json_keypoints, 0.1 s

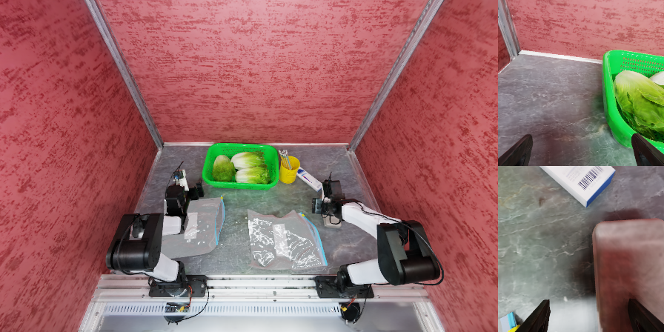R 315 -290 48, 48 -8 -87, -11 -99 3, 70. L 393 316 124, 95 2 -30, 6 -99 12, 93. Camera -120 49 882, 63 0 -78, 0 -100 1
{"right": {"points": [257.8, -280.1, 152.7, 320.3, -245.0, 46.6, 310.0, -334.1, 49.0]}, "left": {"points": [278.8, 313.0, 159.9, 396.7, 259.7, 130.7, 389.9, 371.9, 117.5]}}

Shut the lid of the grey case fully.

{"right": {"points": [267.2, -281.8, 170.0, 325.7, -241.8, 65.6, 327.2, -319.1, 65.5]}, "left": {"points": [262.5, 285.3, 154.7, 364.9, 259.7, 87.2, 355.3, 330.7, 83.9]}}
